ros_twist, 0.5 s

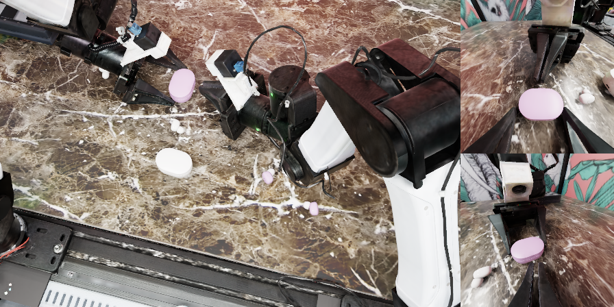R 313 68 26, 36 90 -25, 93 -37 -1, 6. L 320 133 12, -3 -91 -42, -100 3 0, 69. Camera -94 -70 700, 40 10 -91, 23 -97 0

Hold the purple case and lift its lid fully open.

right_twist: {linear: {x: 0.000, y: 0.000, z: 0.001}, angular: {x: 0.00, y: 0.00, z: 0.00}}
right_gripper: {position: 0.006}
left_twist: {linear: {x: -0.001, y: 0.001, z: -0.001}, angular: {x: 0.00, y: 0.00, z: 0.00}}
left_gripper: {position: 0.056}
